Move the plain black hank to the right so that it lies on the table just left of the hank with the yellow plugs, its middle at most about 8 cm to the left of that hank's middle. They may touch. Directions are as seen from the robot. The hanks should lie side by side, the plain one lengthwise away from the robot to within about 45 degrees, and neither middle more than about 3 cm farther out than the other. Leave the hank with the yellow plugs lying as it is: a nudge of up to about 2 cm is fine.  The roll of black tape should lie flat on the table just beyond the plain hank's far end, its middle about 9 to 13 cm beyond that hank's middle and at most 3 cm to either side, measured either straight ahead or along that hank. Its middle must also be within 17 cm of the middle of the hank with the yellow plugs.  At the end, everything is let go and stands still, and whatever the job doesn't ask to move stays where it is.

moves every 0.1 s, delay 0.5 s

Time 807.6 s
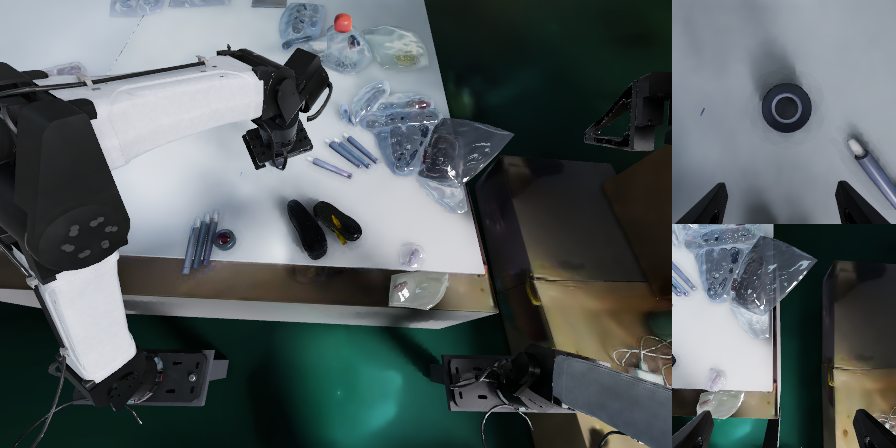C564 R588559305502588548600499498095 L471618348481591536590502543072

L500509513
L501509511
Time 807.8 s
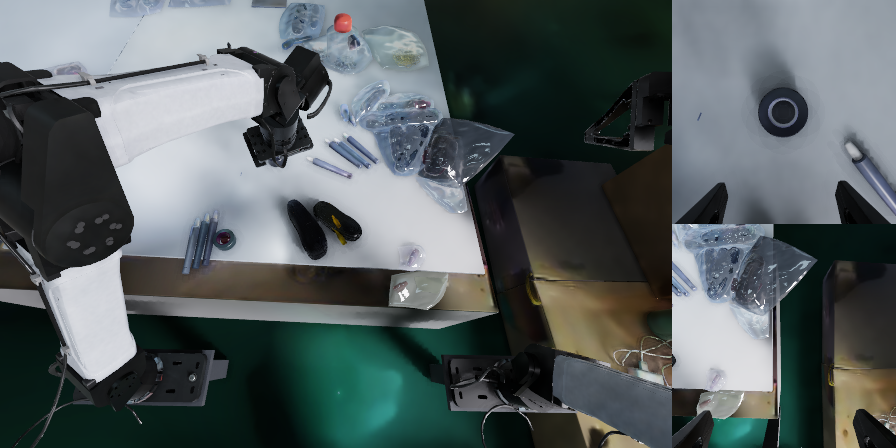C564 R588559305502588548600499498095 L470618350482591536591501542072

L501508508
L502508506
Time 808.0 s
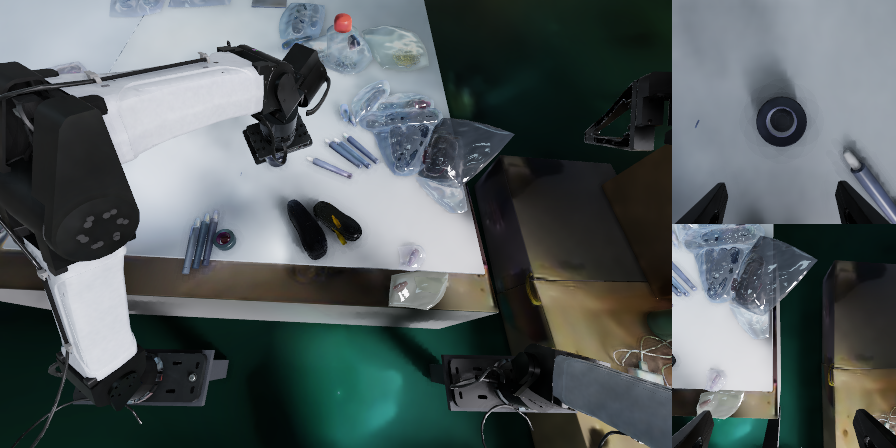C564 R588559305502588548600499498095 L470619352481591536590501543072

L503507505
L503507505
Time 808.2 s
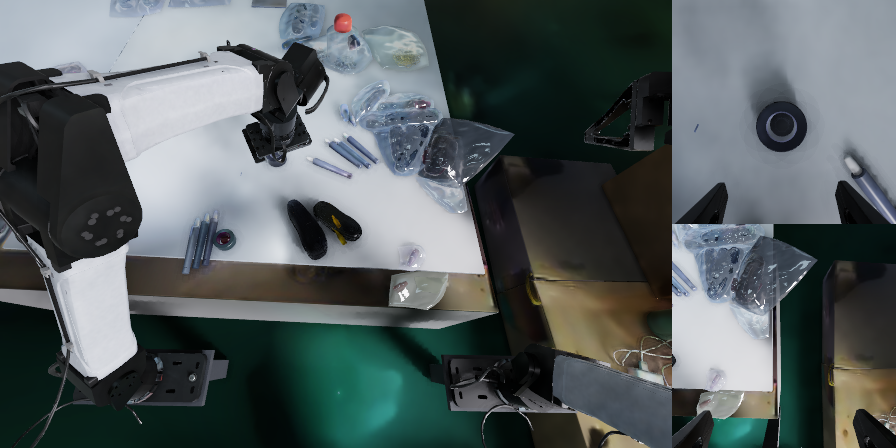C564 R588559305502588548600499498095 L470619353481591536590501543072

L503507505
L502506504
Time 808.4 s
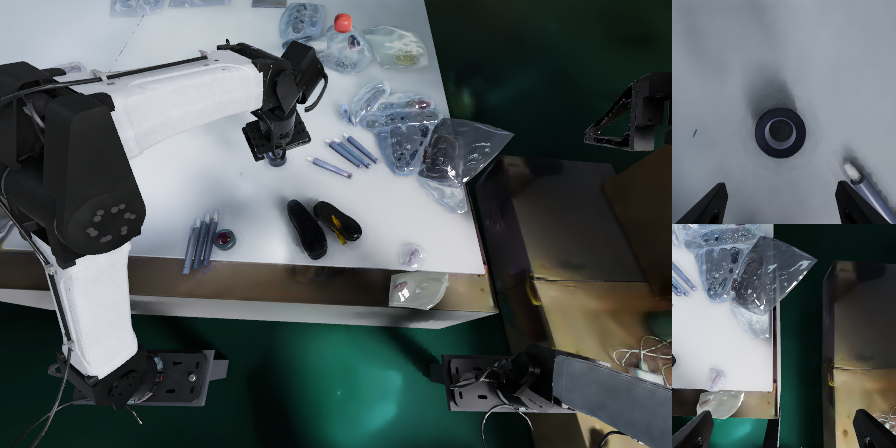C564 R588559305502588548600499498095 L469619353481591536590501543072

L501504503
L501501502
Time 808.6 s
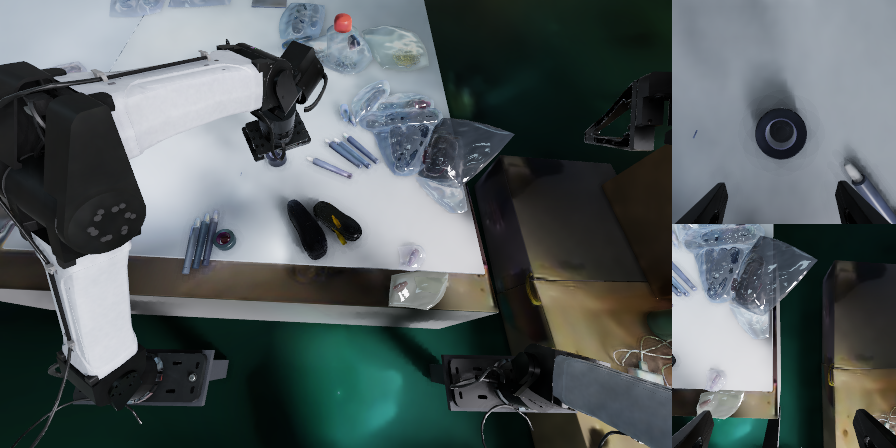C564 R588559305502588548600499498095 L469619353481591536590501543072

L502499502
L502499502
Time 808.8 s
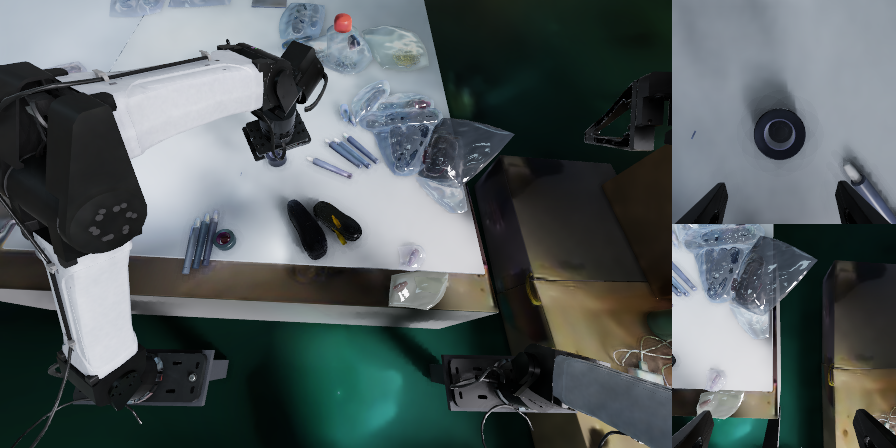C564 R588559305502588548600499498095 L469620354482592536591501542072

L501499502
hold
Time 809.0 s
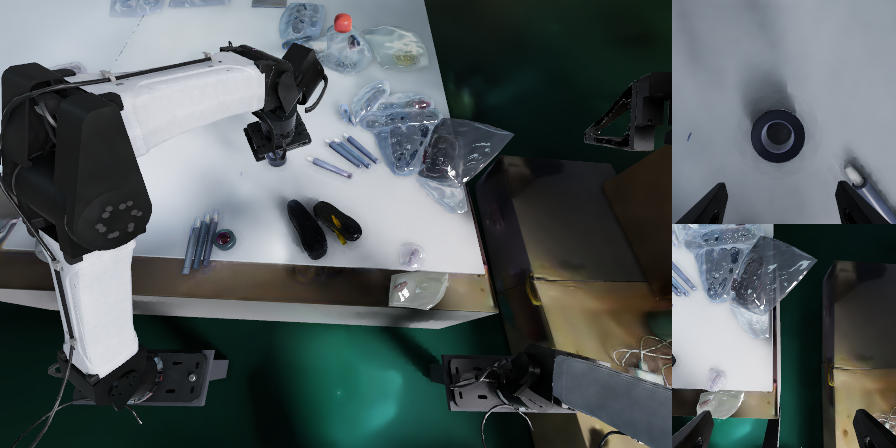C564 R588559305502588548600499498095 L469621354482592535591502542072

hold
hold
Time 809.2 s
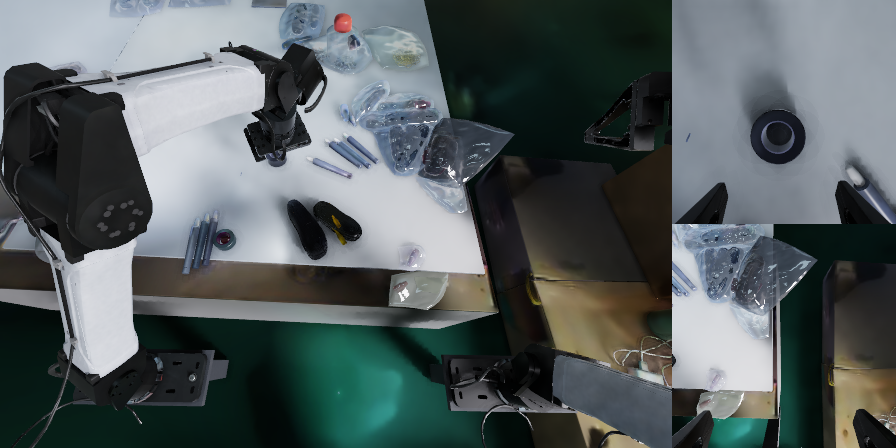C564 R588559305502588548600499498095 L469621354482592535591502542072

L495509503
L490517506
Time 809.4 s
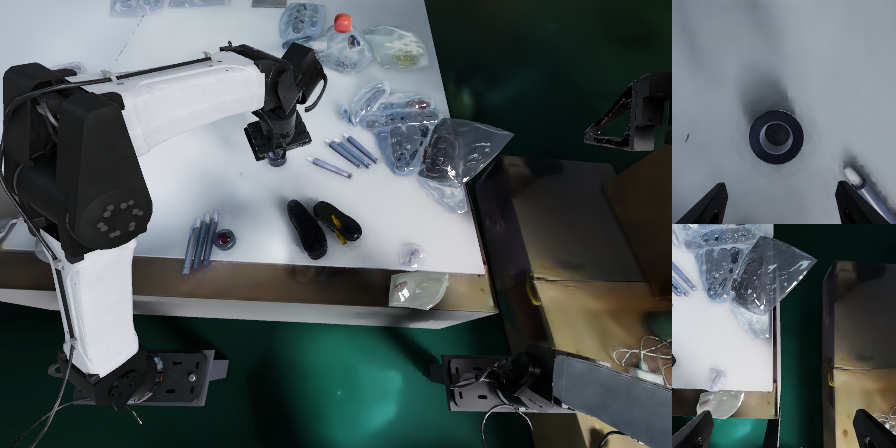C564 R588559305502588548600499498095 L470621355483592535591501542072

L490517505
L489522504
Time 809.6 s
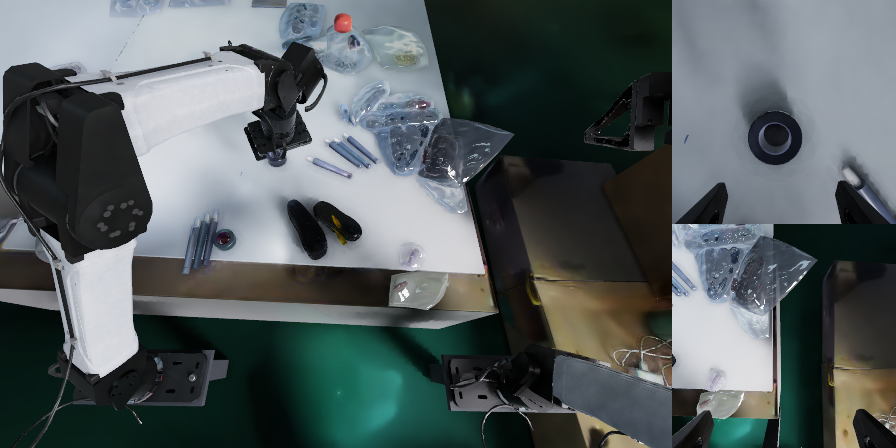C564 R588559305502588548600499498095 L470621355483592535591501542072

L492522504
L494522504
L494518502
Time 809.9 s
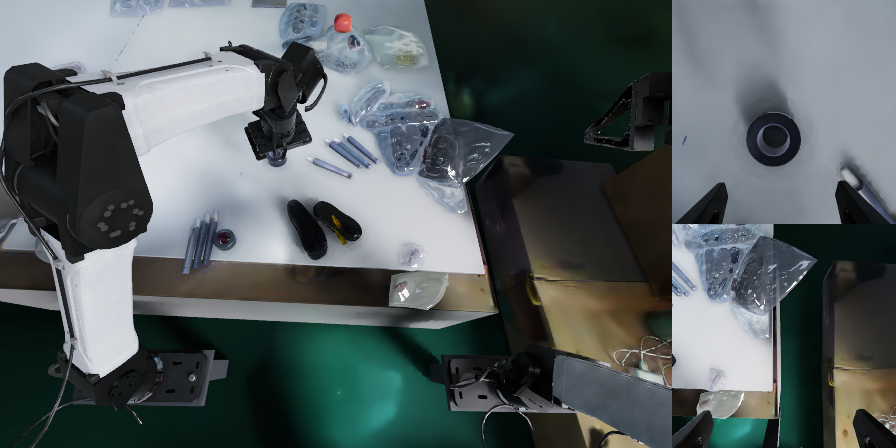C564 R588559305502588548600499498095 L470622356483592537591500542072

L495515502
L495513501
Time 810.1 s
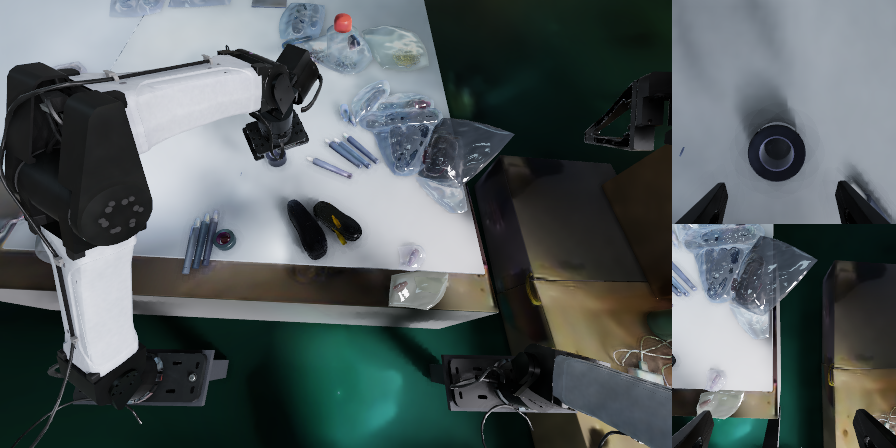C564 R588559305502588548600499498095 L467624357483592536591500542072

L496513501
L495514500
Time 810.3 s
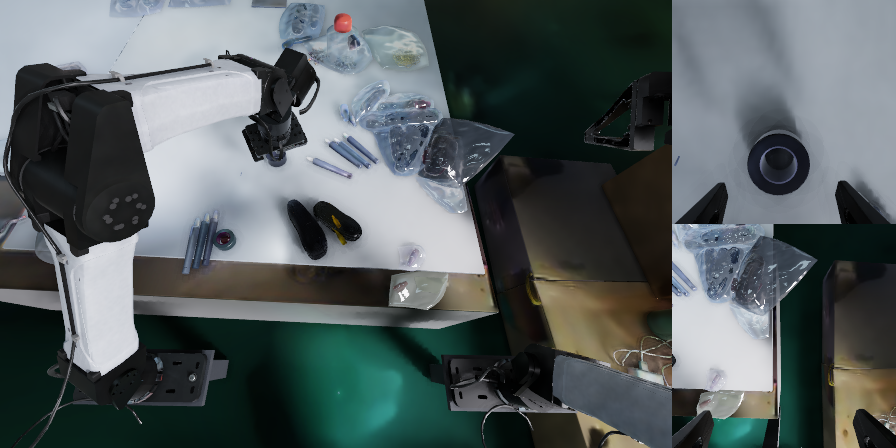C564 R588559305502588548600499498095 L467627359483592536591500542072

L496512499
L496512499
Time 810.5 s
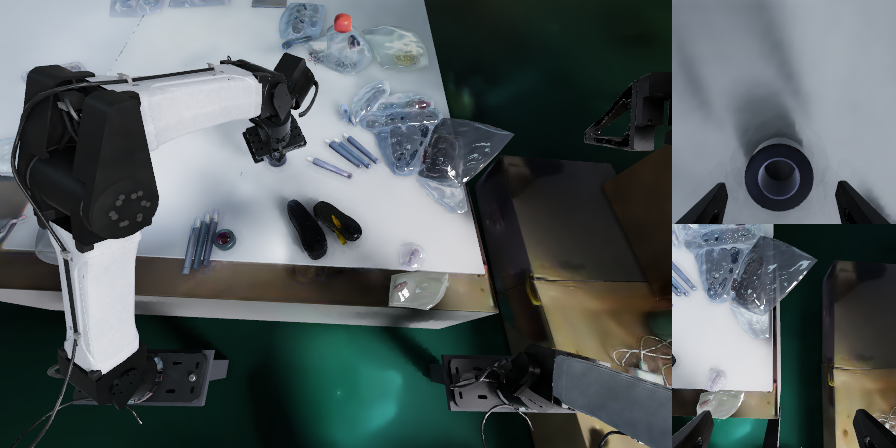C564 R588559305502588548600499498095 L466629359483592536591500542072

L495512499
L496511498
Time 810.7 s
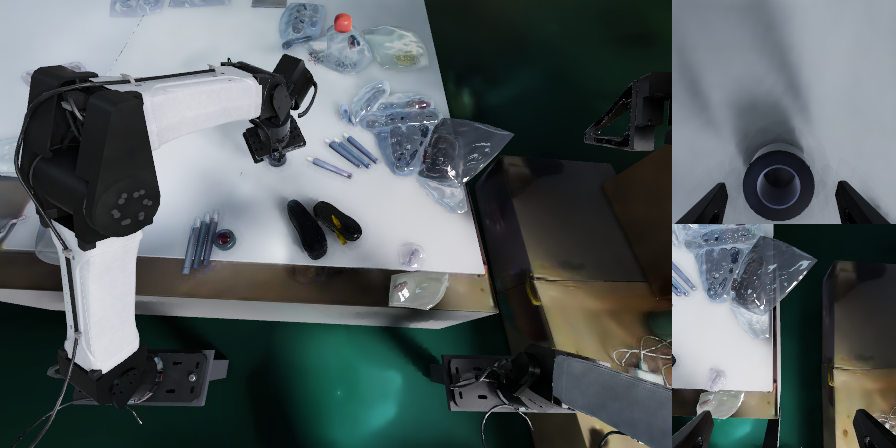C564 R588559305502588548600499498095 L466630360483592537591500542072

L496509497
L497507496
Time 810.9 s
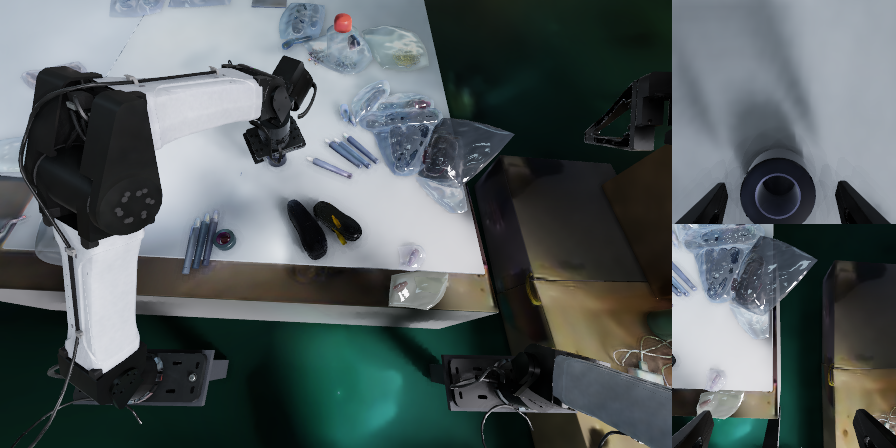C564 R588559305502588548600499498095 L466631361483592537591500542072

L497506496
L497506495
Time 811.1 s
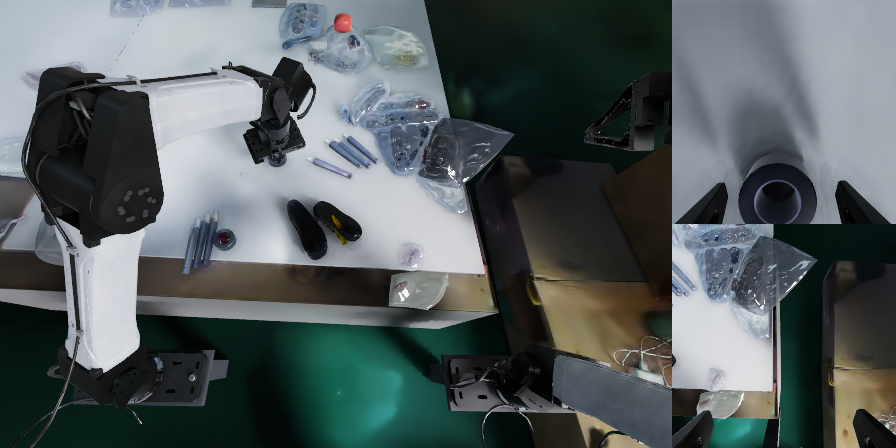C564 R588559305502588548600499498095 L465632361483592537591500542072

L497505495
L498504497
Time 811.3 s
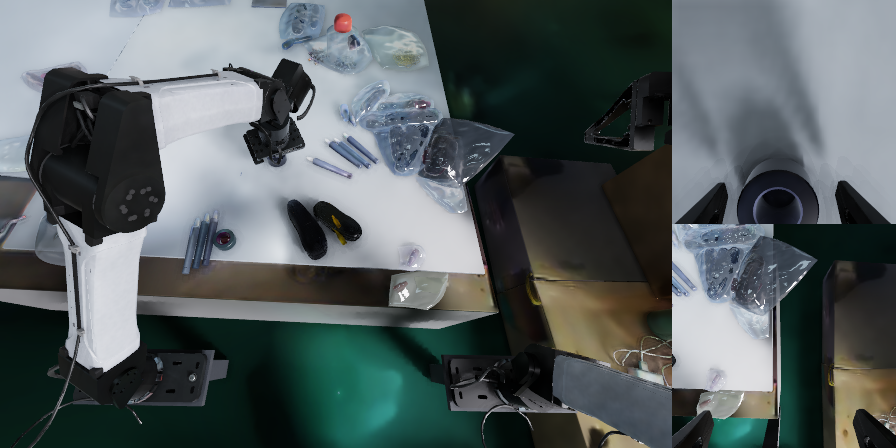C564 R588559305502588548600499498095 L465633362483592537591500542072

hold
hold
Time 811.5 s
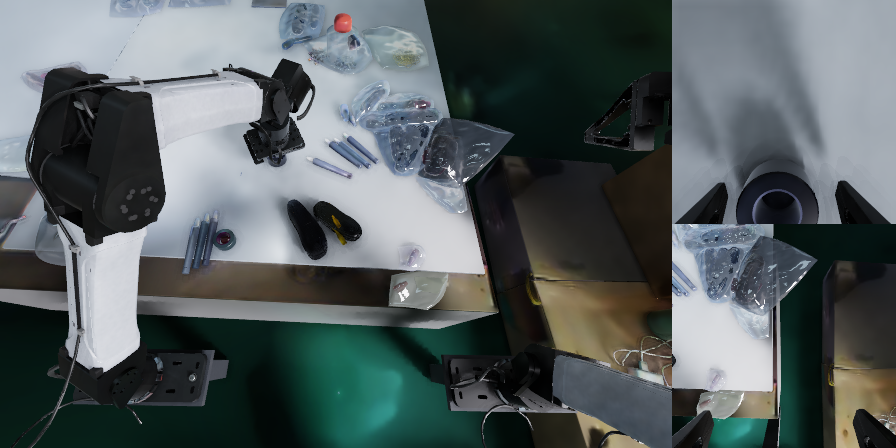C564 R588559305502588548600499498095 L465633362483592537591500542072

L500500500500499500460
L500500500500500500460
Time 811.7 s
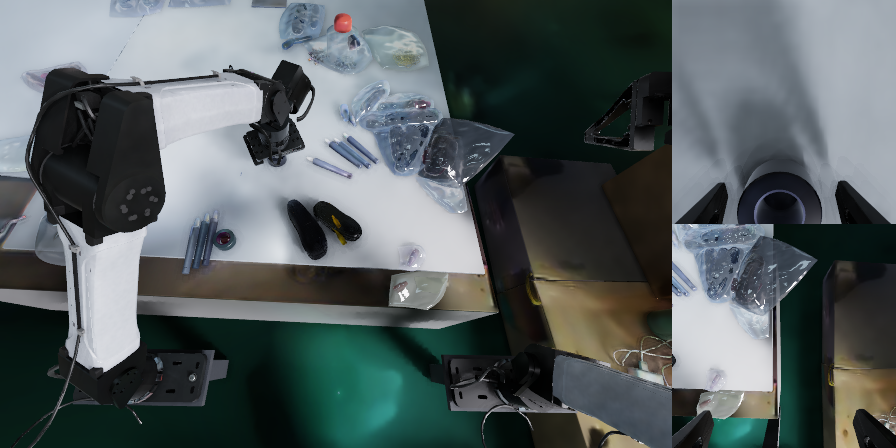C564 R588559305502588548600499498095 L465634361483592535591501542072

L500500500500500500476
L500499500500500500483
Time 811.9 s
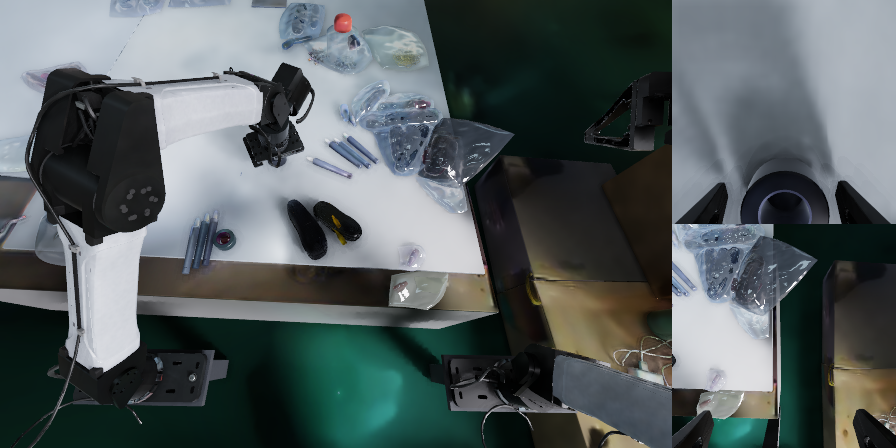C564 R588559305502588548600499498095 L464634361483592535591501542072

L500500500500500500483
L500499500500500500483
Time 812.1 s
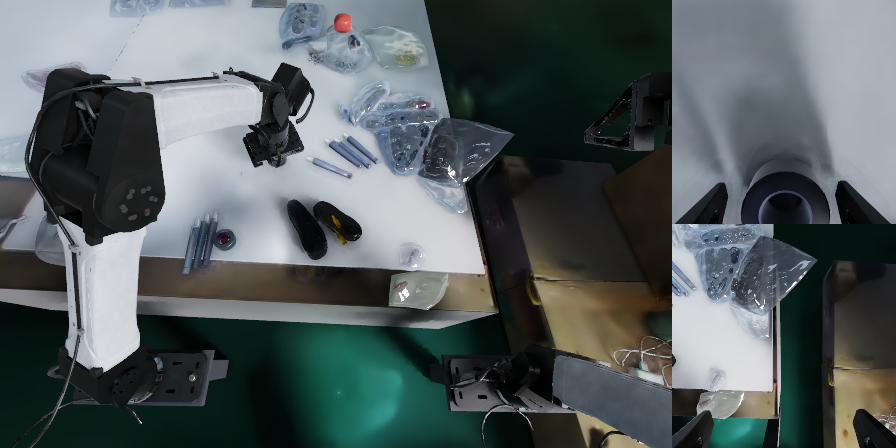C564 R588559305502588548600499498095 L464634361483592535591501542054

L502488496
L504476492
